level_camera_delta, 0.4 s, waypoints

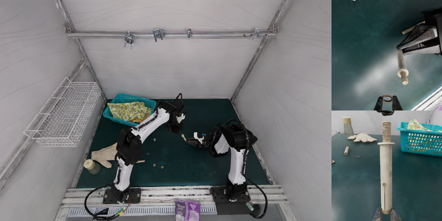R 150 824 433, -99 10 14, 14 -6 99, 10. L 77 721 435, 30 95 1, 82 -25 -52, 11. Camera 882, 0 76 65, 100 -1 0

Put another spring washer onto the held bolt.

R500500500500500500490 L519498498501501494489
